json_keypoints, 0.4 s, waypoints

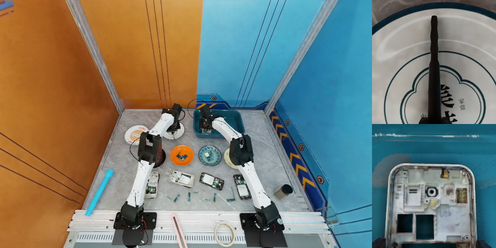R 586 -87 27, 54 -5 -84, -6 -100 2, 69. L 542 164 32, 32 11 -94, 28 -96 -2, 12. Camera -125 64 874, 65 0 -76, 1 -100 0
{"right": {"points": [521.5, -80.4, 128.2, 588.7, -42.5, 26.2, 583.0, -130.8, 28.0]}, "left": {"points": [503.7, 150.6, 144.5, 546.1, 149.0, 31.2, 537.1, 179.3, 31.8]}}

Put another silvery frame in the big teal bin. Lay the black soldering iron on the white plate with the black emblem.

{"right": {"points": [525.5, -87.2, 126.7, 592.5, -53.7, 24.6, 586.2, -134.3, 26.1]}, "left": {"points": [508.8, 150.1, 141.5, 552.6, 150.1, 29.0, 545.5, 175.0, 29.3]}}
